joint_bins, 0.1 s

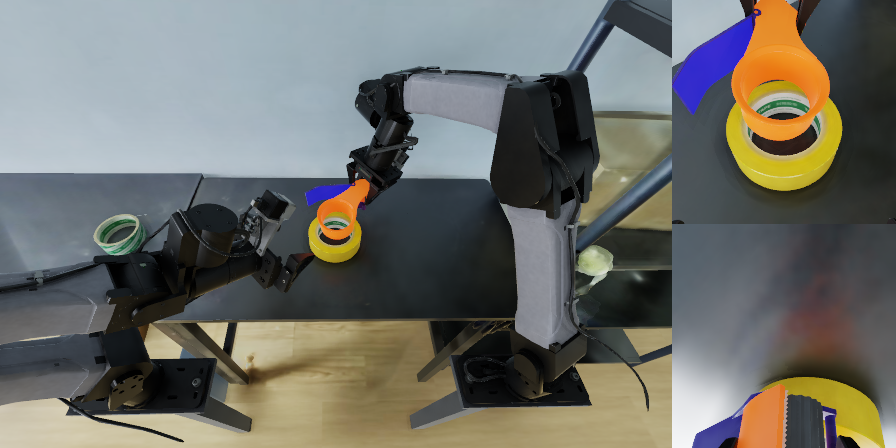R joints 27 124 106 -67 -15 74, 369 -66 74, -6 27 -96, -73 -67 -14, 45. L joints -52 55 16 13 -6 -3, 209 78 110, 62 -63 -46, -72 -70 -2, 91. Camera -99 10 551, 62 -3 -78, -2 -100 2

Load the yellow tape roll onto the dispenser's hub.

128 128 127 129 128 128 0 128 128 128 128 128 128 255
